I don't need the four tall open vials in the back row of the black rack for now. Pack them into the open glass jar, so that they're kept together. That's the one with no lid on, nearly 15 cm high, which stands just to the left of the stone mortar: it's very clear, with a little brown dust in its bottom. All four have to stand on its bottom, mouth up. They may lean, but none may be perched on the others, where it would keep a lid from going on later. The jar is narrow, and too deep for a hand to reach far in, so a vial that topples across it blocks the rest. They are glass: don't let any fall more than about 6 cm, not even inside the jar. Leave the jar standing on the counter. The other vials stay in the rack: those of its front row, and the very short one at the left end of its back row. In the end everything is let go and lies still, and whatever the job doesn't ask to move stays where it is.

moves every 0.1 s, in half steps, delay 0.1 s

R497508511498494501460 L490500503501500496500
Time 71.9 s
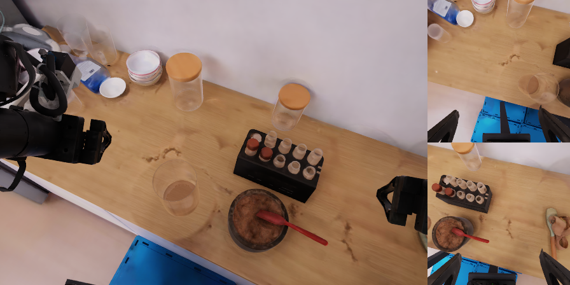C561 R578601280508586550599500483092 L443600309512586549598497481092

R493516522498490499460 L478502504502502493500
R487534545493480498478 L469504506505502486500
R479546561493472498500 L469504508506506484500
R482540550493474498500 L484500508507508486500
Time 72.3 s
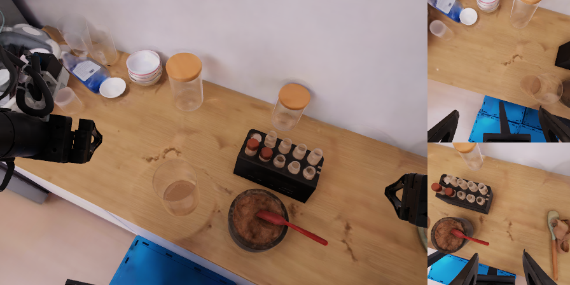C561 R577605286506587548599500489049 L436601310514586550599493484092

R482542548493472498500 L486498510509512485500
R477540556495468497500 L483498513508510483500
R472548565493464498500 L477500514510510483500
R468556568489462499500 L477502516510510483500
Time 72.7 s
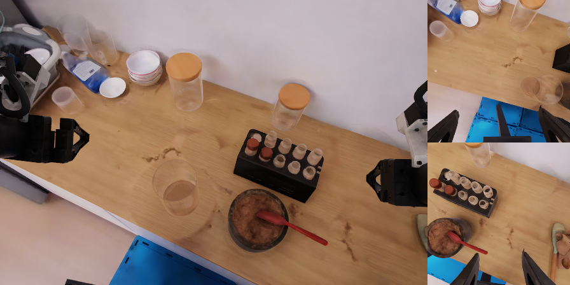C561 R575612295501590544600498502049 L432601310520583552598487484092

R469552570491462498500 L477500514510512483500
R470546574496462499500 L477500514509512481500
R470540576499462498500 L477498514511512480500
R472534574502462499500 L481496513512512482500
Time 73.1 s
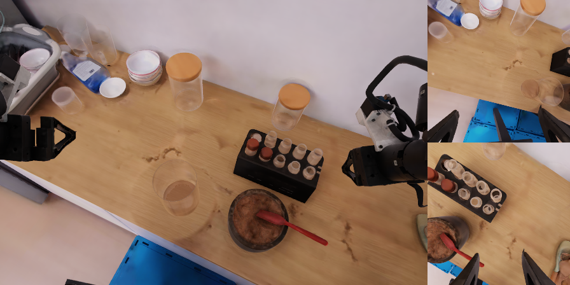C561 R572623305495593536598498519049 L426603312527580554596480482092

R472530567502466499500 L485492512512510484500
R476522558502470499500 L488490511511510487500
R480518549504472499500 L488488509511508487500
R484514541504474501500 L487486512512508489500
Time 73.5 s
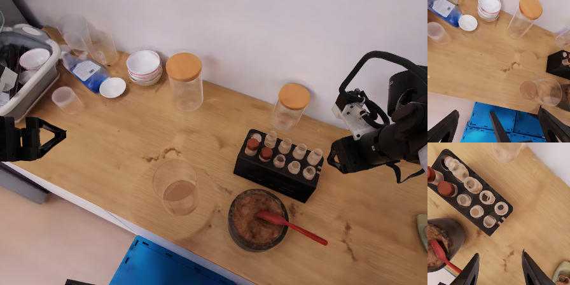C561 R570630313491595531595499532049 L422604313533577554594473480092

R485512537504476501500 L487482512514506490500
R484510535504478501500 L488480511513506493500
R485506531504480501500 L490480511513506493500
R486500526507484502500 L494480510511506495500
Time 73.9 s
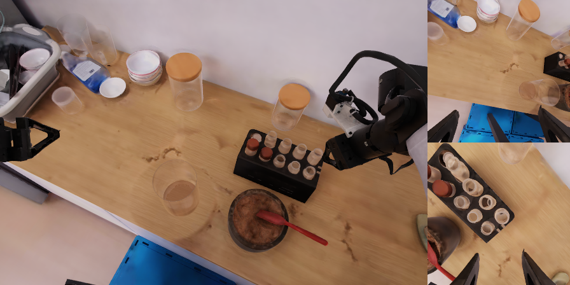C561 R570634316489595528592499540049 L420604314537574556593470479092

R485498522507486502500 L492482510511506495500
R487500522505486503500 L488482509511504493500
R488506524505486503500 L484482510513504493500
R488506524505486503500 L487482512513504493500
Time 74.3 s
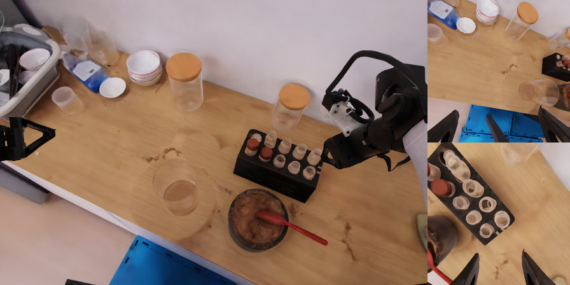C561 R570635317488595528590499543049 L418604314539573556592468478092

R487500520505488503500 L494480510511504495500
R488496518507490502500 L498480509510504497500
R488492518507492502500 L500480508510504497500
R488492516507494502500 L500482506508502498500
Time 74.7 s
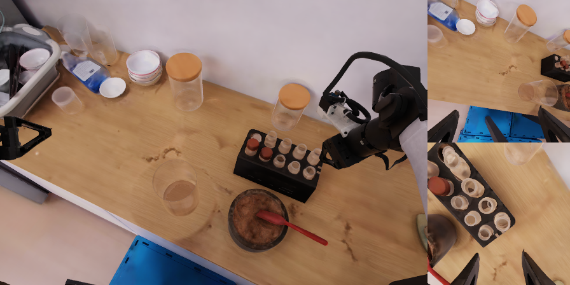C561 R570637317487595527589499546049 L417604314541571557591466477092

R488492516505494503500 L500484506508502498500
R488492516505494503500 L498482507508502498500
R488492516507494502500 L498482507508502498500
R488492516505494503500 L498484507508502498500
R487492514505494503500 L500484506508502500500
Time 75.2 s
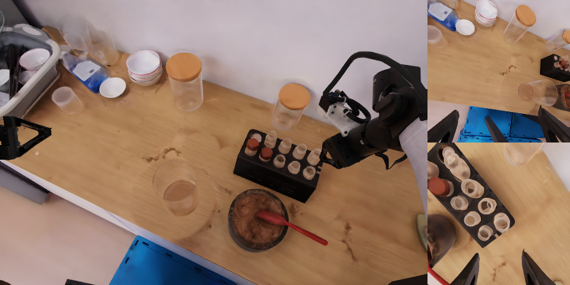C561 R570637318487595527589499546049 L417604315542571556591466476092

R488492516505494503500 L500484506508500498500
R487492514505494503500 L500484506508500498500
R487492514505494503500 L500484506508500498500
R487494514505494503500 L500484506508500498500
R487492514505494503500 L500484506508500498500
R487494514505494503500 L499486504508500500500
R487494514505494503500 L497488505506500500500
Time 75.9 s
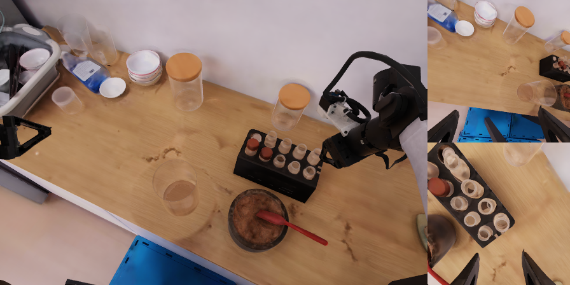C561 R570636318487595527589499546049 L417604315542570558591465476092

R487494514505494503500 L499490502
R487494514505494503500 L501492502
R487494514505494503500 L500494500
R489494513505496503500 L500494500
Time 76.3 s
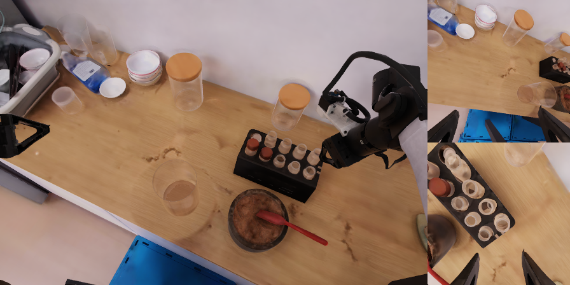C561 R569636318486595527588499547049 L417603315542569558591466475092

R494494510 L500494500
R497496505 L500494500
R499498504 L500494500
R499498504 L500494500
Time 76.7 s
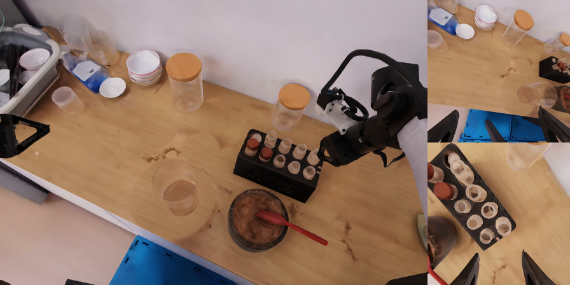C561 R568636319485595528588499548049 L417603315542569559591466475092

R499498504
R499498504
R499498504
R499498504
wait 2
R497508505
R496518507
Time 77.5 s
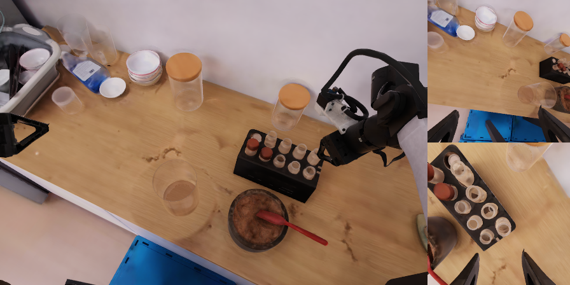C561 R568636320485594529588499548049 L417602316542569559591466475092

R494538508
R493554504
R494556493490500503500
R496554491490502503500
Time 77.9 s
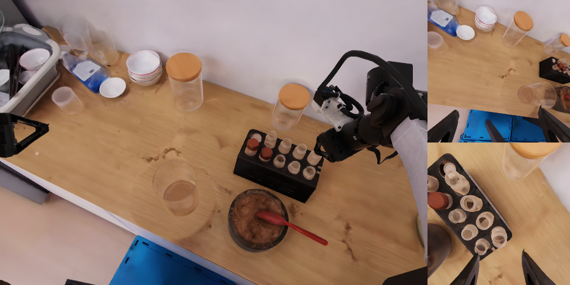C561 R568640323486594532587497549049 L417602316542569559591466475092

R498546492492502502500
R498542492492502502500
R497540490490502503500
R495538489492502502500
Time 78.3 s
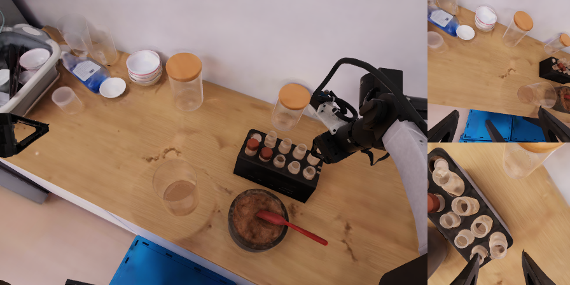C561 R568644325485594532587497549049 L417602315542569559591466475092

R497532488492502502500
R496532486492502502500
R497532488492502502500
R497534488492502502500
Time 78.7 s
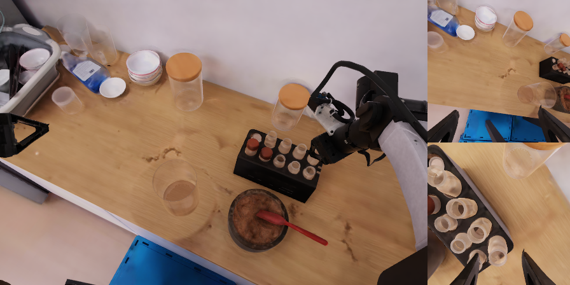C561 R568646325485594532587497549049 L417602315542569559591466475092

R496530486492502502500
R498526484492502502500
R498520484492502502500
R498520484492502502500
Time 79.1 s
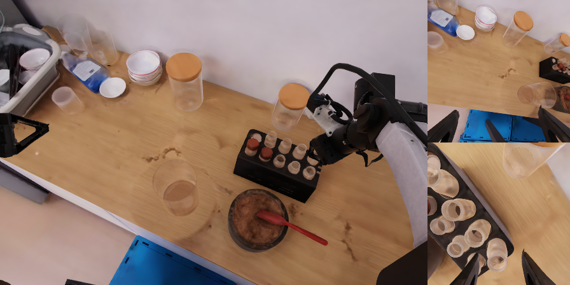C561 R568647326485594532587497549049 L417602315542569559591466475092

R498520486492502502500
R498520486492502502500
R498518486492502502500
R498516486492502502500
R498516486492502502500
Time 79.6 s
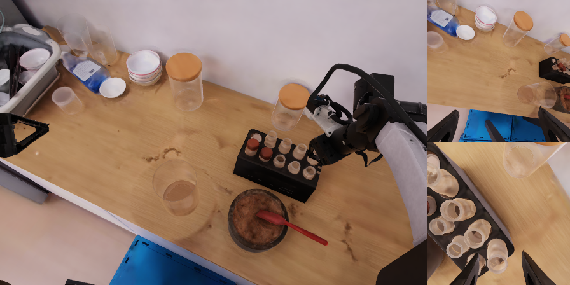C561 R568648326485594531587497549049 L417602315542569559591466475092

R498516486494502502500
R498514486494502502500
R498514486494502502500
R498514486494502502500
R498514486494504502500
R498514486494502502500
R499512488494502502500
R499510488
R499510488
R499510488
R499510488
R499510490
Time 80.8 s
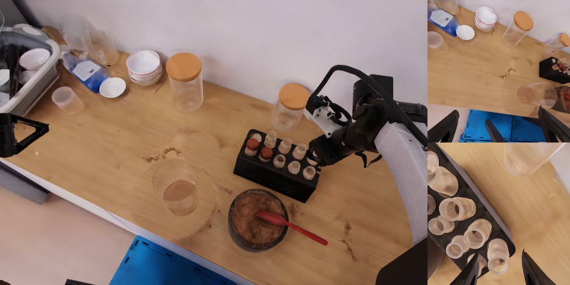C561 R567649325485594531587498549049 L417602315542569559591466475092

R499508490
R500504494
R500504494
R500504494
R500504494498502501467
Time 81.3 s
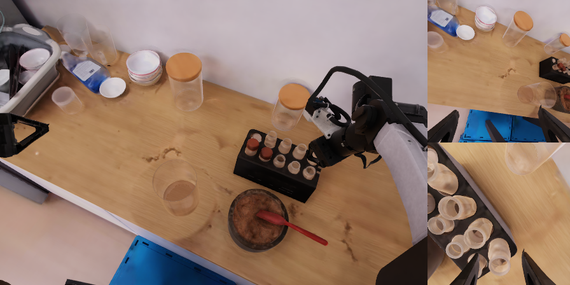C561 R567649325485594530587498549049 L417602315542569559591466475092

R500504494498502501467
R500504494498502501485
R500502494498502501492
R500502494498502501492
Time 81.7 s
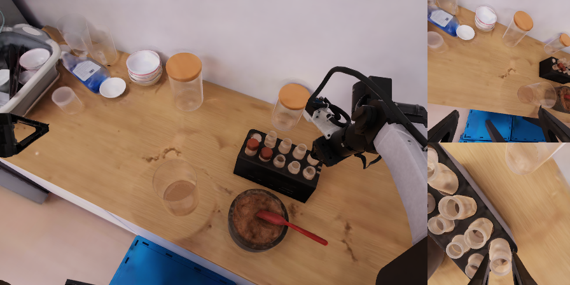C561 R567649325485594530587499549024 L417602315542569559591466475092

R500502494498502501492
R500490500
R502476506
R503442510
R504416514
R504394515506498498490
R502390516508494498490
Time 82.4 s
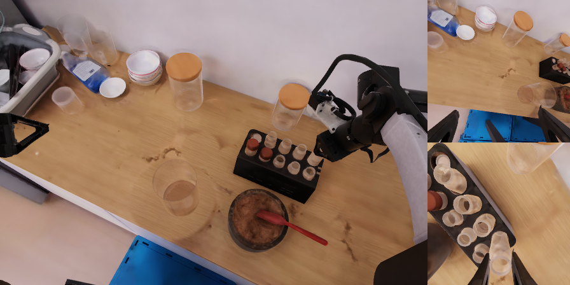C561 R567641324484595526587501549024 L417602315542569559591466475092

R503394510516482498490
R501398502522470496490
R496402491528460497490
R492402486536458495490
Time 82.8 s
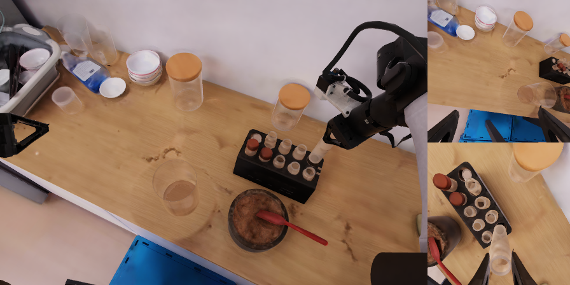C561 R566624324481594530581498558024 L417602315542569559591466475092

R481404474536454495490
R474394463539454492490
R458406459535452493490
R445426457529450492490
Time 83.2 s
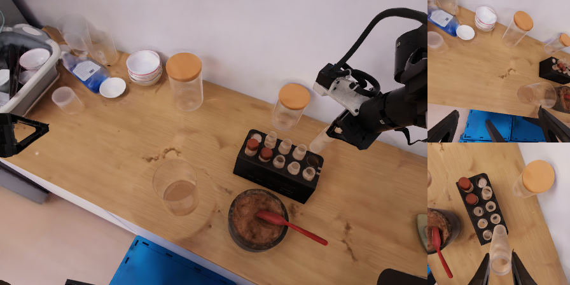C561 R562612321476589539567486573024 L417602315542569559591466475092

R428452461521448494490
R416468462515448496490
R434474470514460496490
R436476469512464499490
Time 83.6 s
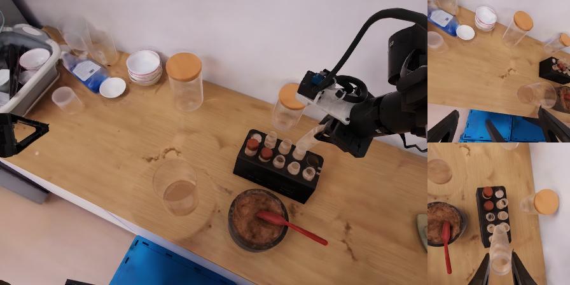C561 R550609317468587537547481586024 L417602315542569559591466475092

R430476469512464499490
R430476471512466499490
R426476470512464499490
R426478470512464499490
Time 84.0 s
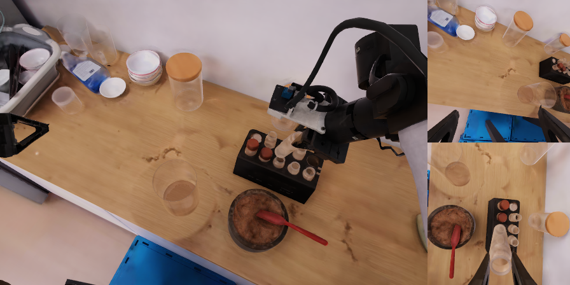C561 R539610314462587532531480593024 L417602315542569559591466475092

R430478471512466499490
R428478471512464499490
R426478470513464501490
R433478472513466501490
